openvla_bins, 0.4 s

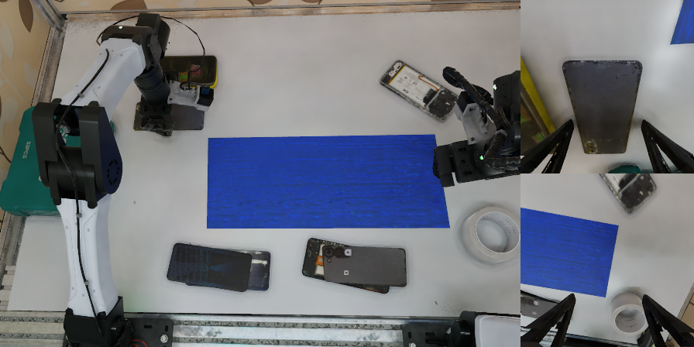R 360 -14 765, 2 13 99, 99 -17 0, 92. L -205 -132 960, 6 37 93, -2 93 -37, 93. Camera 847, -6 -37 -93

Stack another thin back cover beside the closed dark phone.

128 128 128 128 128 128 250 129 123 104 134 129 127 250
